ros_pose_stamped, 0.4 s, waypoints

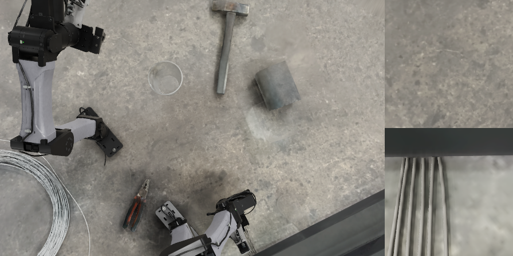R 146 -394 17, -19 -74 -65, -97 26 -1, 11. L 218 406 312, 39 23 -89, 50 -86 0, 92. Camera 241 -27 1134, 3 4 -100, 76 -65 0
right_pose: {position: {x: 0.1461, y: -0.3942, z: 0.0172}, orientation: {x: 0.551, y: -0.720, z: 0.260, w: 0.331}}
right_gripper: {position: 0.0112}
left_pose: {position: {x: 0.2180, y: 0.4055, z: 0.3122}, orientation: {x: -0.939, y: -0.252, z: -0.225, w: 0.062}}
left_gripper: {position: 0.0920}

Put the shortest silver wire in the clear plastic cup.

right_pose: {position: {x: 0.1444, y: -0.3934, z: 0.0129}, orientation: {x: 0.555, y: -0.717, z: 0.252, w: 0.338}}
right_gripper: {position: 0.0121}
left_pose: {position: {x: 0.2179, y: 0.4054, z: 0.3120}, orientation: {x: -0.939, y: -0.252, z: -0.225, w: 0.062}}
